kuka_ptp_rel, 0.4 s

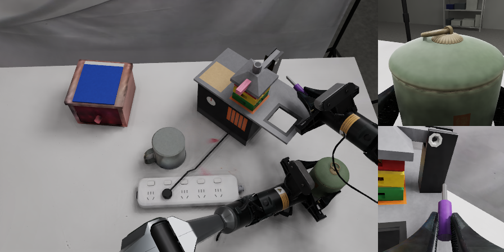R joints -30 104 -55 -69 -42 33, 476 -272 194, 83 45 -33, 53 -82 21, 13. L joints -60 164 -122 14 -29 -12, 323 -336 43, 38 -91 -14, -92 -38 0, 81. Camera 8 6 847, 51 -1 -86, -2 -100 0

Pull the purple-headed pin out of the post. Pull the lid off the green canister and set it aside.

R: PTP_REL {A1 -0.53, A2 0.90, A3 1.46, A4 1.20, A5 -0.27, A6 4.64}
R: GRIP(0.0)
L: GRIP(39.7)
